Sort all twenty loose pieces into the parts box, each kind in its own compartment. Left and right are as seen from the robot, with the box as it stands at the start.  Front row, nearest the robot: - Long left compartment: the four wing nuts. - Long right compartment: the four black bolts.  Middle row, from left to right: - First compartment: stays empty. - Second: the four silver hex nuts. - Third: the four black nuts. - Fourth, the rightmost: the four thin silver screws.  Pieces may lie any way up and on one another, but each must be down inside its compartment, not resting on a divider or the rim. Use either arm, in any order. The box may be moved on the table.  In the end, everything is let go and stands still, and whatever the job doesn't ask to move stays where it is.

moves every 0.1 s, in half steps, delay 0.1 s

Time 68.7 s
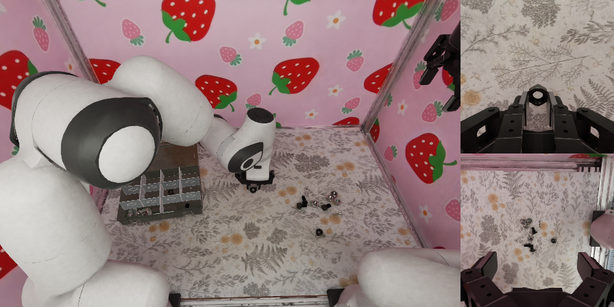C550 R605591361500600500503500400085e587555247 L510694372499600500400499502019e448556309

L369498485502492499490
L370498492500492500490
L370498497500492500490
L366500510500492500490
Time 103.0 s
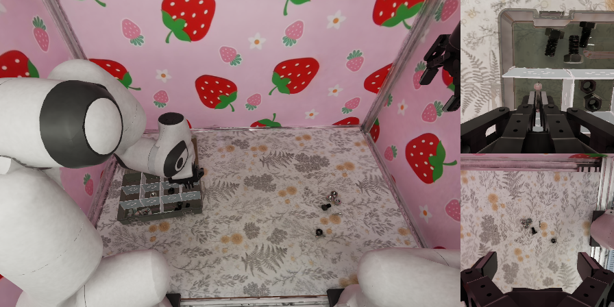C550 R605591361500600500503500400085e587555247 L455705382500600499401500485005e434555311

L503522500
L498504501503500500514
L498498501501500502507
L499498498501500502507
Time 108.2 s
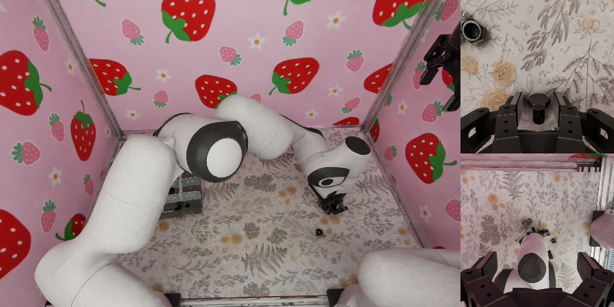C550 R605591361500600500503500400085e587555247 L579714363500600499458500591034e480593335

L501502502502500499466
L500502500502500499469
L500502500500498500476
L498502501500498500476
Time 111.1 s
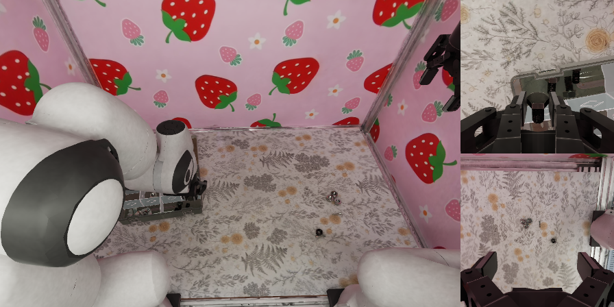C550 R605591361500600500503500400085e587555247 L456694364500600501400500502024e444549285

L453526500500490500490
L475538503500494500490
L494548502
L500546503
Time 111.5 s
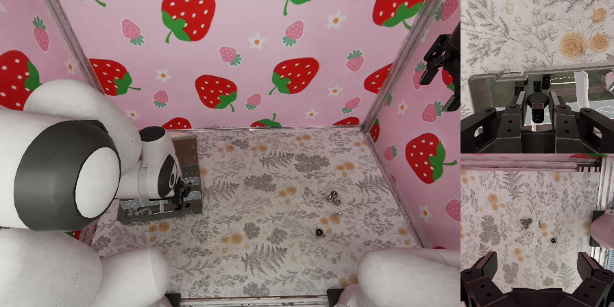C550 R605591361500600500503500400085e587555247 L446700363500600501400500494024e440550290

L502530503
L502516503
L501504504500500500514
L501500502500500500506
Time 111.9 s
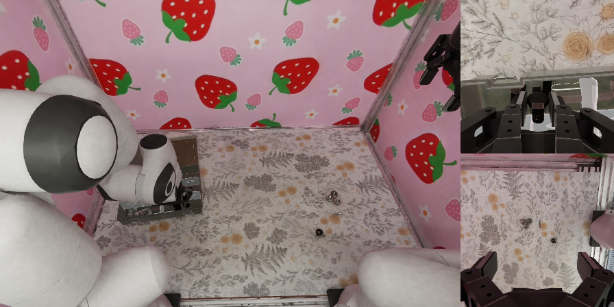C550 R605591361500600500503500400085e587555247 L446706364500600501400500494024e436551299

L501500502500500500506
hold
hold
hold
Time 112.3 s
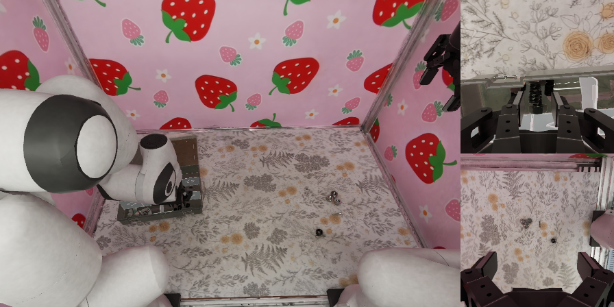C550 R605591361500600500503500400085e587555247 L446706364500600501400500494030e436551299

hold
hold
hold
L500488500
L500476500
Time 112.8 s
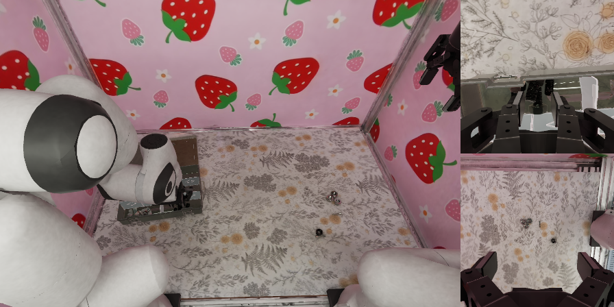C550 R605591361500600500503500400085e587555247 L446706364500600501400500494030e437551298

L510452500
L524438499500502500500
L558454501499506498506
L581478505499508498506
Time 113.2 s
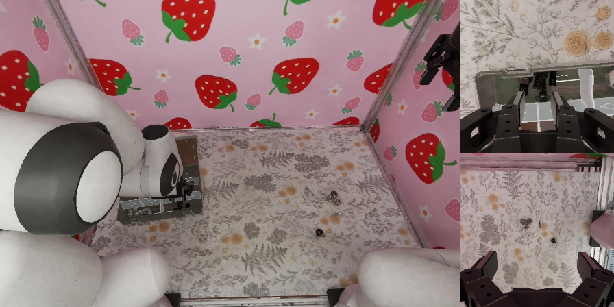C550 R605591361500600500503500400085e587555247 L449696365500600501400500495030e442549289

L610500510499506498500
L622502514500508500500
L631500515500508500500
L627500513498508501500
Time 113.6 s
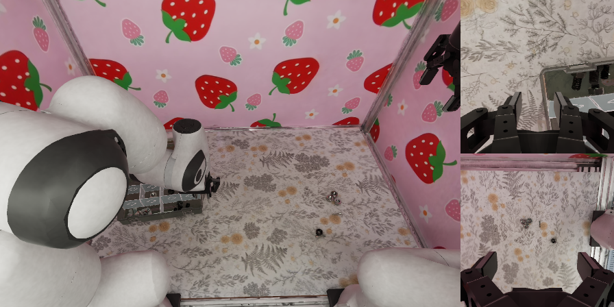C550 R605591361500600500503500400085e587555247 L473695366500600501400500501036e444550291

L622500514498508501500
L625500514498508501500
L625502514500508500500
L625502514498508501500
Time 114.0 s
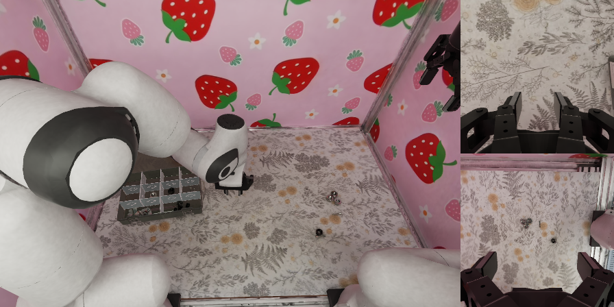C550 R605591361500600500503500400085e587555247 L500695369500600501400500508036e445553304

L624502515498508501500
L624500515500508503500
L625500517501510502500
L625502514500510503500
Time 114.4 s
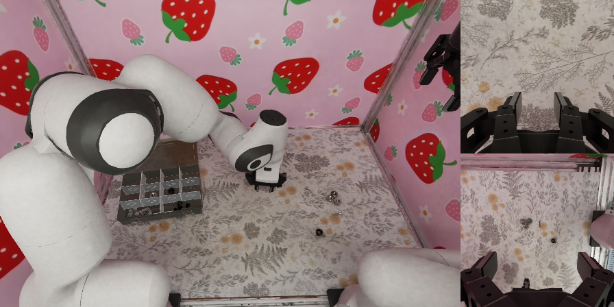C550 R605591361500600500503500400085e587555247 L526695372501600500401501515036e450561318

L625502517498508501500
L623502518500508503500
L625502517501508502500
L626504516501508502500
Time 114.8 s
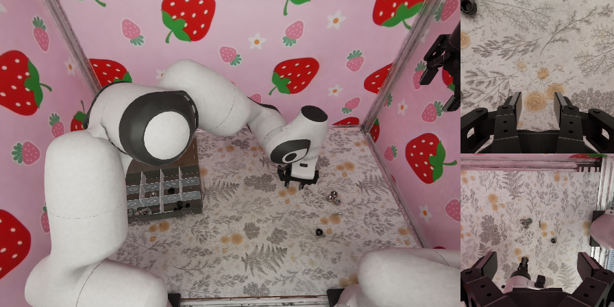C550 R605591361500600500503500400085e587555247 L553695374501600500402501521036e461573329

L628512515500510503500
L625518517500510503500
L615524514500508503500
L602526514501508502500
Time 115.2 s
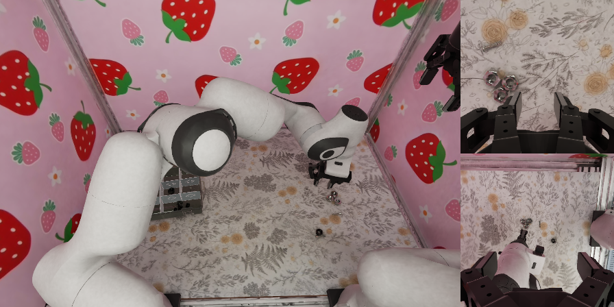C550 R605591361500600500503500400085e587555247 L579698377500600500404500527036e476588334

L567518510501506502500
L543510508
L514500502
L506498501
